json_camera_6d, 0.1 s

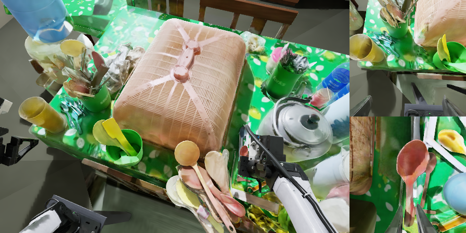R 257 188 702, -7 19 98, 98 21 3, 17. L -406 53 483, 20 -9 98, 94 30 -16, 92. Camera 768, 0 -46 -89
{"right": {"position": [0.257, 0.188, 0.702], "rotation": [0.204, -0.959, 0.197, 0.977, 0.213, 0.026], "gripper": 0.017}, "left": {"position": [-0.406, 0.053, 0.483], "rotation": [0.280, -0.950, -0.140, 0.939, 0.301, -0.164], "gripper": 0.092}}

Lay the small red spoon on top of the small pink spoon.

{"right": {"position": [0.255, 0.203, 0.716], "rotation": [0.216, -0.952, 0.217, 0.974, 0.226, 0.021], "gripper": 0.013}, "left": {"position": [-0.406, 0.053, 0.483], "rotation": [0.280, -0.950, -0.140, 0.939, 0.302, -0.164], "gripper": 0.092}}
